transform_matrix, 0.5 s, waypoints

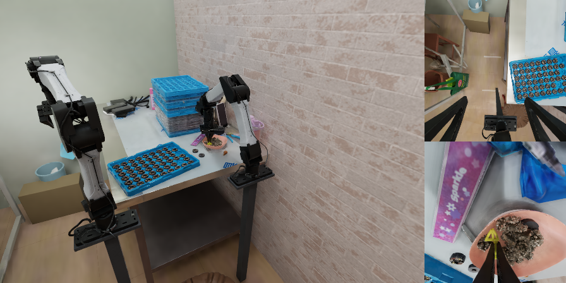R 364 -281 29, 0 0 -100, -34 -94 0, 5. L 275 355 313, 47 0 -88, 2 -100 1, 95. Camera -662 256 652, 77 -42 -48, -48 -88 0
right matrix: 0.941 -0.339 -0.004 0.364 -0.339 -0.941 0.002 -0.281 -0.005 0.000 -1.000 0.029; gripper: 0.005
left matrix: 0.883 0.023 0.469 0.275 0.026 -1.000 0.001 0.355 0.469 0.011 -0.883 0.313; gripper: 0.095

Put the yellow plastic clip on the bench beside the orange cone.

right matrix: 0.943 -0.332 -0.013 0.349 -0.332 -0.943 -0.004 -0.292 -0.011 0.008 -1.000 0.082; gripper: 0.000
left matrix: 0.883 0.023 0.470 0.275 0.026 -1.000 0.001 0.355 0.469 0.012 -0.883 0.313
